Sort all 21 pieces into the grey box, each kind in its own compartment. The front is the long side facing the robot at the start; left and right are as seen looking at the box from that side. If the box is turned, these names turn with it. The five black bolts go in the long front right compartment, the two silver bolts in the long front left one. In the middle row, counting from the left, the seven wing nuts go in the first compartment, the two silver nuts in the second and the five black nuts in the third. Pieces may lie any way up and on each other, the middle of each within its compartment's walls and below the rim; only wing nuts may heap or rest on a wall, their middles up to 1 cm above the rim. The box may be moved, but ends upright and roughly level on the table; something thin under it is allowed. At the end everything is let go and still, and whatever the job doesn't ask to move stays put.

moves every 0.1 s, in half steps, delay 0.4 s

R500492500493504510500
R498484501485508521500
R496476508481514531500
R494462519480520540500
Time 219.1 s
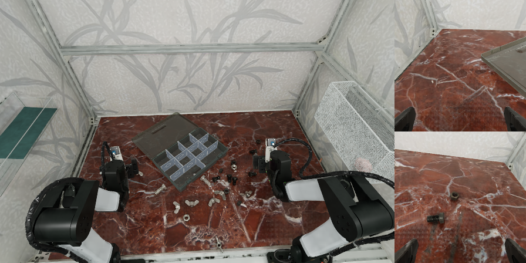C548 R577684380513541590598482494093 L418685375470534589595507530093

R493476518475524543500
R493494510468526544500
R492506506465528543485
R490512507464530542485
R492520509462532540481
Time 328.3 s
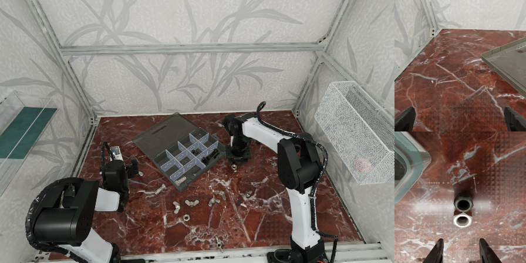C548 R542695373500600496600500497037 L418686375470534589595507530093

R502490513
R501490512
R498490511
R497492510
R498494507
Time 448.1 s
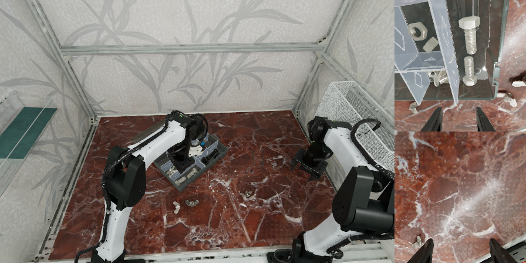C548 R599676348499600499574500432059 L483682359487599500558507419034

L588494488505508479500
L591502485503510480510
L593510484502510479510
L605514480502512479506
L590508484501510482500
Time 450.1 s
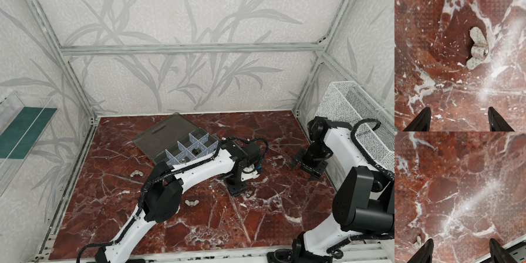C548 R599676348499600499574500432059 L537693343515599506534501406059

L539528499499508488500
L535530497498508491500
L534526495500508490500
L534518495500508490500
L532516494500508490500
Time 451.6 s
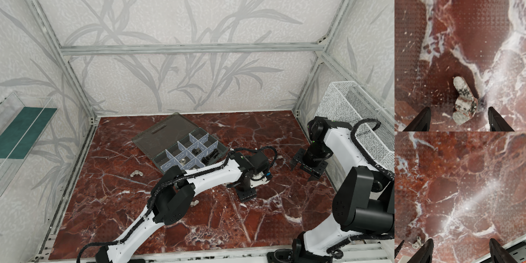C548 R599676348499600499574500432059 L549703343524597508530501404059

L507496502
L502496503
L502496503
L500496503
L500496503
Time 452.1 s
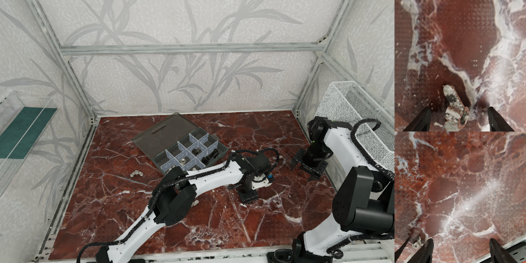C548 R599676348499600499574500432059 L551704341526596506526499403059

L500496503
L500496503
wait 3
L498498501500498500460
L498496501500498500460
L498496501500498500460
L498496501500498500477
L497494500500500500478
L499494498500500500478
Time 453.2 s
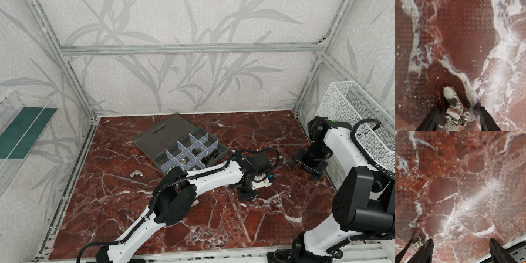C548 R599676348499600499574500432059 L552703341527596506526499403032

L490472497
L485450496
L476424495
L471398494502498499490
L458390501502490499490
L444392511503482500490
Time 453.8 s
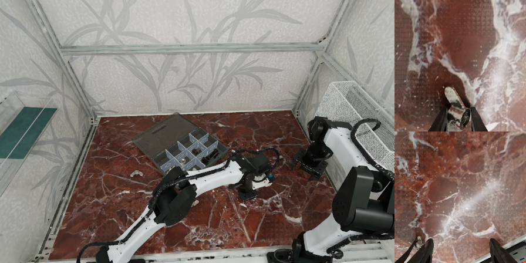C548 R599676348499600499574500432059 L551703341526596506526499403023

L423414520502478503490
L405438525502476506490
L393456524500476510490
L420470516502482509490
L426470517503482508490
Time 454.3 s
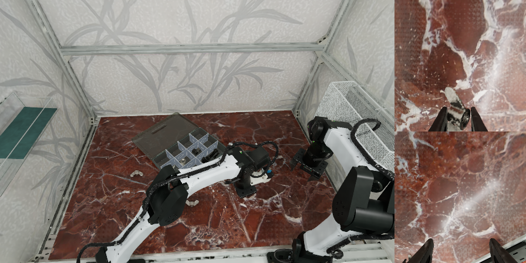C548 R599676348499600499574500432059 L546691340525597505529498404023

L420472516503484508490
L404470518502482509490
L417468519505484506490
L415466523505482506490
L413472520505482506490
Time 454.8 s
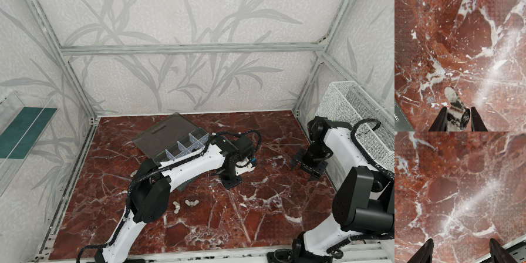C548 R599676348499600499574500432059 L531685344520598507541499409023

L401476518503482508490
L415478516503484508490
L417478519503484508490
L416480517504486509490
L402484515503484510490
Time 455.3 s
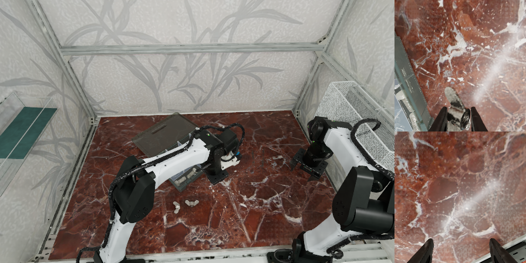C548 R599676348499600499574500432059 L517682348516598509550500413023

L412484512503486510490
L412484515504486509490
L412486515504488509490
L400490516503486510490
L415490516503488510490
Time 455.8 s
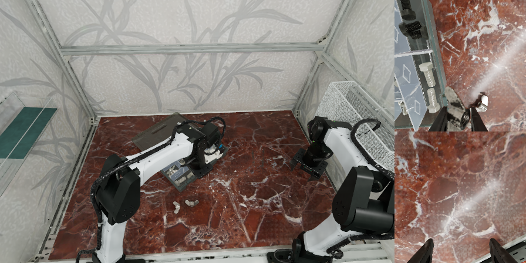C548 R599676348499600499574500432059 L502679353512599511560502420023

L416496517504488512490
L416502517504488512490
L409506517504486512490
L419514525505482511490
L433522527508482511490
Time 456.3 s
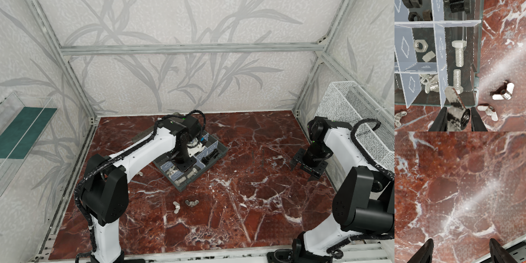C548 R599676348499600499574500432059 L487677359507599513569505427023

L464544529507488510490
L485558526505494506490
L493558525504496505490
L494564522501496504490
L493560518499496506490
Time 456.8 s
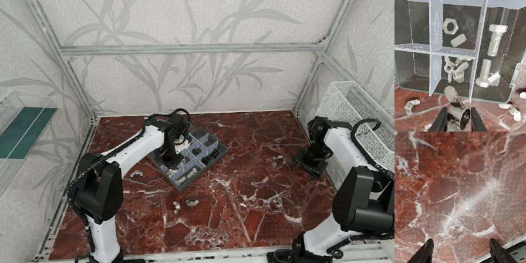C548 R599676348499600499574500432059 L474680363501599515575509435023

L492554516499496506490
L491548512499498506490
L488544507499498506490
L486538505499498506490
L486536505499498506490
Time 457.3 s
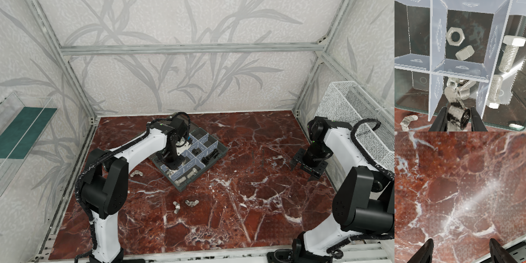C548 R599676348499600499574500432059 L475688368501599517576510436023

L489536505499498506490
L490538507499498506490
L492534506
L492528506
L494522505
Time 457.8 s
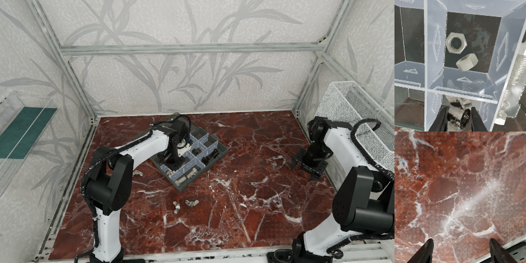C548 R599676348499600499574500432059 L475693369501599516576510436023

L492518503
L492518503
L494518505
L492518503
L492516503
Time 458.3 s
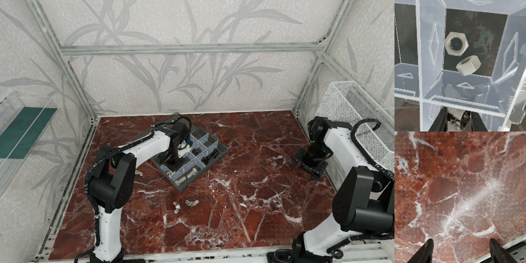C548 R599676348499600499574500432059 L475695370500599516576510436023

L494510502
L496508501
L497506500
L498504497
L498504497
L498504497
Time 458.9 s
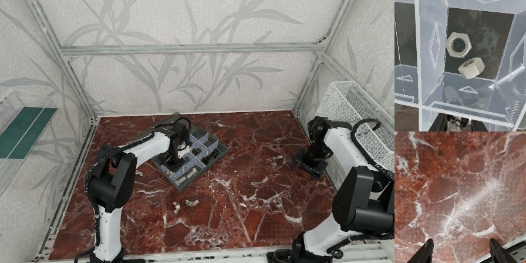C548 R599676348499600499574500432059 L475697370499599517576511437023

L499502498
hold
L498502497
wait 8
L499502498498500501514
L498500497498500501507
L498500497498500501506
L501500494
L498480484
L495462476
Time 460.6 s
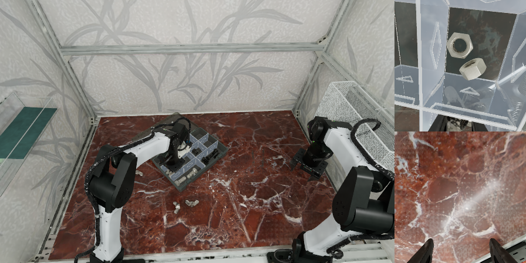C548 R599676348499600499574500432059 L474697371499598517577512437027

L491428464
L487396452
L490378453502504496500
L495372459505508494500
L508396457505518489500
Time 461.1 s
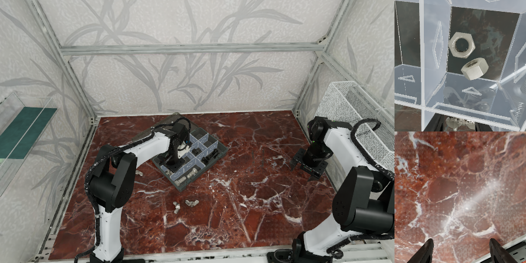C548 R599676348499600499574500432059 L474697370498599516576512437030

L522420449502530486500
L539448432500542483505
L553468417497548480505
L546476434499540481500
L551482441502538479507
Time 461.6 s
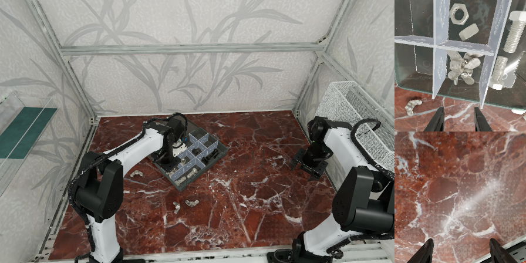C548 R599676348499600499574500432059 L470684363497599514575512434030

L557486443505540476507
L552484449506534478500
L562486449507538475500
L563490454509538471500
L556492459508534474500
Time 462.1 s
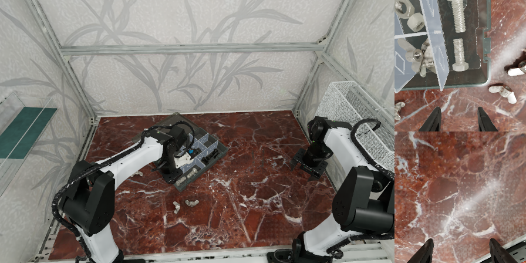C548 R599676348499600499574500432059 L475684349504600508558504419039

L556492461508534474500
L557488473510532473500
L552490477508530474500
L549486479509528476500
L543478488508520477500
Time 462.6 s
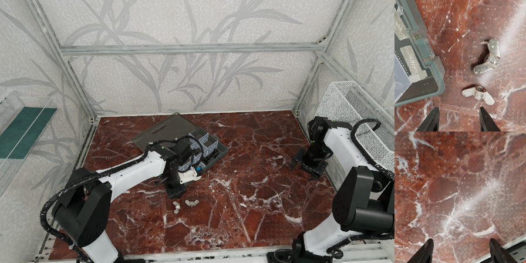C548 R599676348499600499574500432059 L482690338512599504540499409041

L538478494509516478500
L535478497507514480500
L532482496507514480500
L534482495506514481500
L534484495507516482500
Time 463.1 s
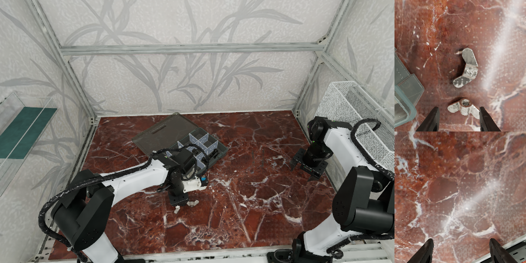C548 R599676348499600499574500432059 L486694333518598503528498404041

L535484497507516482500
L531482495505512484500
L528480497504510485500
L525478497502508486500
L525476497502508486500
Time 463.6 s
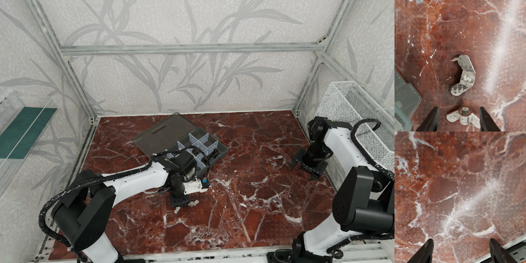C548 R599676348499600499574500432059 L488696333521598503523498403041

L522476496503506488500
L522476496503506488500
L520478497502504489500
L514480499503504490500
L510482503502502493500
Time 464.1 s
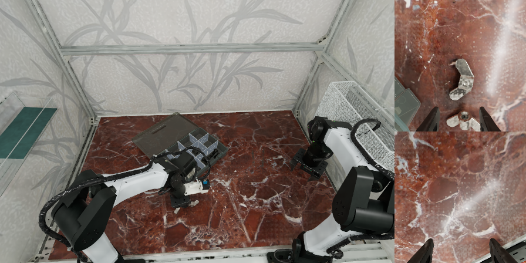C548 R599676348499600499574500432059 L489697333523597503520499402041

L507488502
L502494503
L502496503
L502498503
L501498504
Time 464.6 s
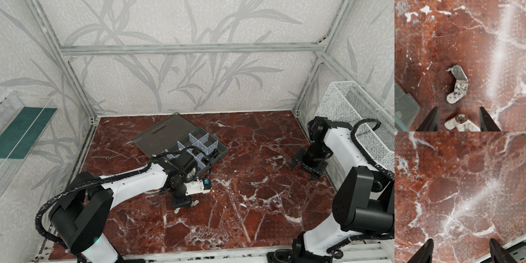C548 R599676348499600499574500432059 L491695332528596503518498402041

L502498503
L502498503
L502498503
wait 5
L502510503500502500500
L508518507501506502500
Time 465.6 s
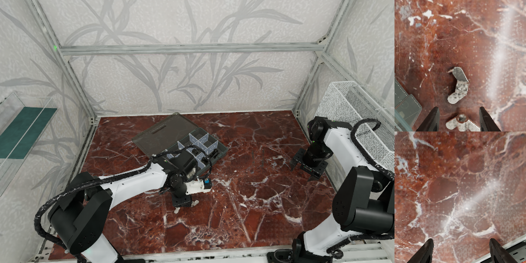C548 R599676348499600499574500432059 L492694333529596504518498402041

L510528507501506502500
L511536505
L508538501
L503530500
L499530498
L496534495
L495540494496500505500
L494544492495500506500
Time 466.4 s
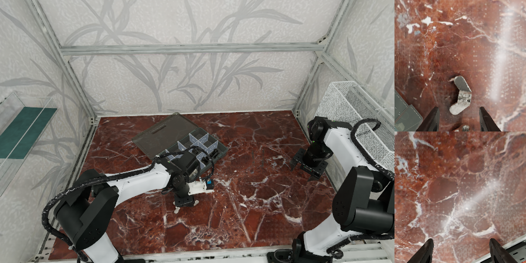C548 R599676348499600499574500432059 L494697334530595504515500401041

L490544490495500506500
L489538488495500506500
L486532488495500506500
L486528488495500506500
L486528488495500506500
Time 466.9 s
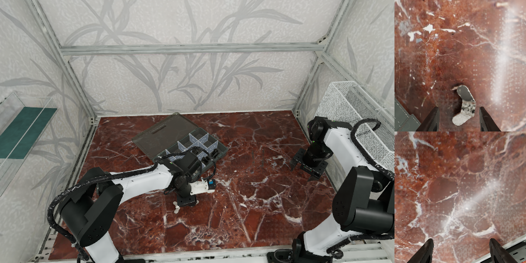C548 R599676348499600499574500432059 L496699335531595505515501401041

L486528488495500506500
L485528486495500506500
L486524488495500506500
L490514493
L497504500
